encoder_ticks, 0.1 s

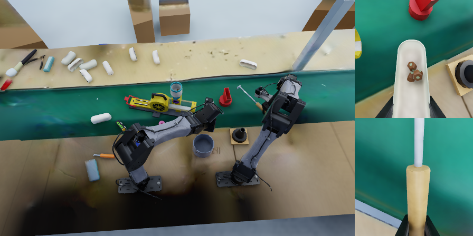R joints -36 119 92 -62 -5 -67, 332 -446 38, 5 7 -100, 52 -85 -3, 18. L joints -58 94 66 -26 -10 -34, 253 -112 115, 46 -39 -80, -41 -89 19, 35. Camera -193 49 982, 48 -1 -88, -6 -100 -2
1643,3405,3094,1343,1996,1283,18,1386,3116,2796,1755,1932,1665,35

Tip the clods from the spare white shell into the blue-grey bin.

1642,3429,3057,1440,2013,1297,0,1319,3048,2879,1400,1994,1442,0
